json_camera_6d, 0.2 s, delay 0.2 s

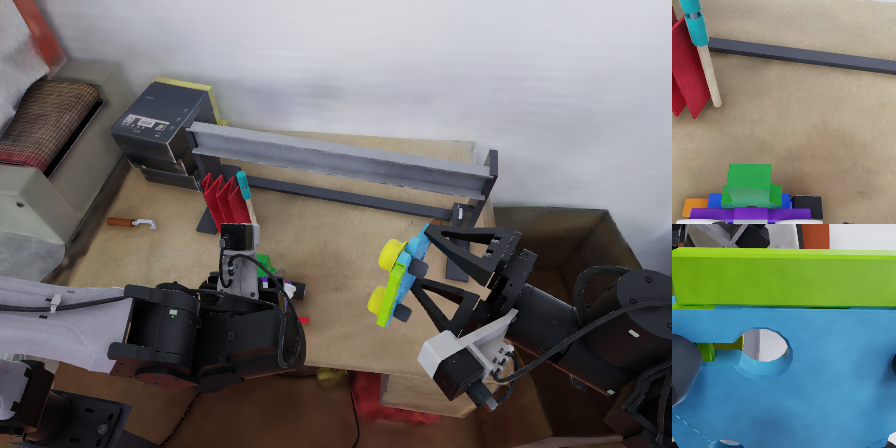R 98 41 438, -82 -45 37, 7 -71 -71, 81. L -105 73 594, 16 -40 90, 99 5 -15, 50. Camera 673, 0 -58 -81
{"right": {"position": [0.098, 0.041, 0.438], "rotation": [-0.575, 0.549, -0.607, 0.071, -0.705, -0.705], "gripper": 0.081}, "left": {"position": [-0.105, 0.073, 0.594], "rotation": [-0.011, -0.914, -0.406, 0.987, 0.055, -0.150], "gripper": 0.050}}

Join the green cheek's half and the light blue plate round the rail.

{"right": {"position": [0.098, 0.041, 0.438], "rotation": [-0.577, 0.548, -0.606, 0.071, -0.705, -0.706], "gripper": 0.066}, "left": {"position": [-0.121, 0.076, 0.603], "rotation": [0.048, -0.901, -0.432, 0.993, 0.089, -0.075], "gripper": 0.049}}
